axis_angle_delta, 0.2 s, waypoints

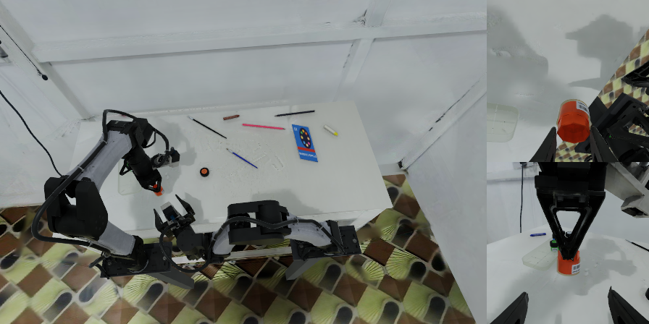R 153 202 97, 87 50 -1, 50 -86 2, 75. L 212 238 121, -23 -11 -97, -82 -51 26, 30. Camera -180 -37 959, 48 -2 -88, -8 -100 -2

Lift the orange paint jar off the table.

right position: 0.0 0.0 0.0; rotation: -1.00 -0.03 -0.02 0.1; gripper: 7.6
left position: -0.2 0.0 0.6; rotation: -0.59 -0.56 -0.58 1.9; gripper: 1.9
